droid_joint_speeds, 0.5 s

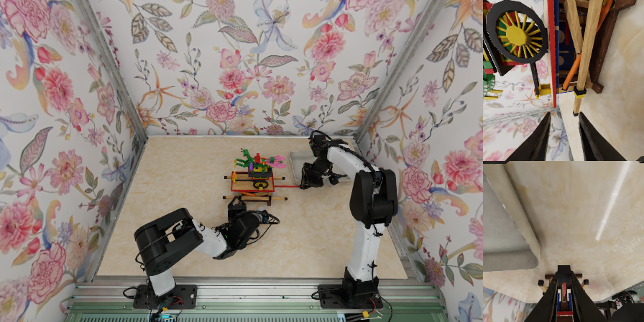R joints 8 120 97 -65 -15 99, 399 -209 69, 0 26 -97, -100 2 1, 15. L joints -58 101 33 38 -56 62, 309 72 88, 96 3 -28, -28 -3 -96, 39. Camera -137 60 876, 64 -1 -77, 0 -100 1

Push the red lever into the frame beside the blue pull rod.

[0.01, 0.00, 0.00, 0.00, 0.00, 0.01, 1.00, 0.00, 0.00, 0.00, 0.00, 0.00, 0.00, 0.57]
